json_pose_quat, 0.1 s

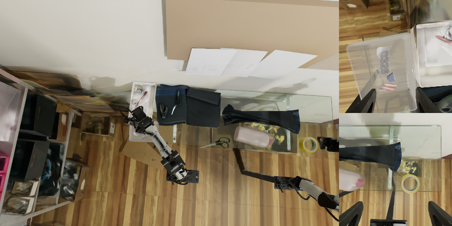R 268 -392 317, 47 2 -88, 2 -100 -1, 94. L 291 633 137, 4 27 -96, 99 -13 0, 56. Camera 124 442 1499, 19 2 -98, 7 -100 0
{"right": {"position": [0.268, -0.392, 0.317], "rotation": [0.008, -0.970, -0.008, -0.241], "gripper": 0.094}, "left": {"position": [0.291, 0.633, 0.137], "rotation": [0.092, -0.744, -0.654, -0.105], "gripper": 0.056}}

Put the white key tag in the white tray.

{"left": {"position": [0.276, 0.636, 0.141], "rotation": [0.077, -0.726, -0.679, -0.076], "gripper": 0.057}}
